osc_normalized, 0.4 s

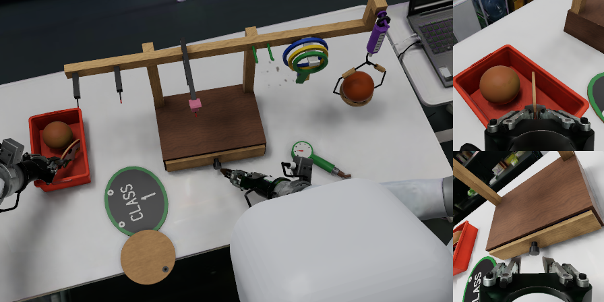R 498 -73 70, 68 44 -59, -4 -77 -64, 35. L 646 311 46, 45 -46 -77, -73 -69 -1, 5. Camera -31 79 1314, 42 -12 -90, -27 -96 0

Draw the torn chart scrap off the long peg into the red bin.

[0.000, -0.010, -0.028, 0.002, 0.013, -0.010, 0.19, 0.001, -0.002, -0.006, -0.003, 0.011, 0.000, 0.52]
